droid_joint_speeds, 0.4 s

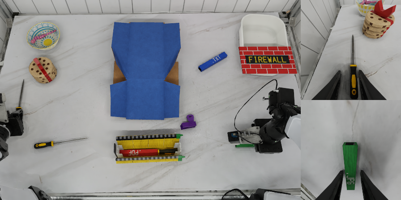R joints -10 82 41 -48 0 -100, 206 -342 16, 1 -1 -100, 100 1 1, 41. L joints 41 92 25 24 27 24, 310 467 20, 79 7 -61, 8 -100 -1, 41. Camera -7 6 846, 40 0 -91, -1 -100 0

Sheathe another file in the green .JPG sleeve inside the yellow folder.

[0.00, 0.00, 0.00, 0.01, 0.00, 0.00, 0.55, 0.00, 0.00, 0.00, 0.00, 0.00, 0.00, 0.55]
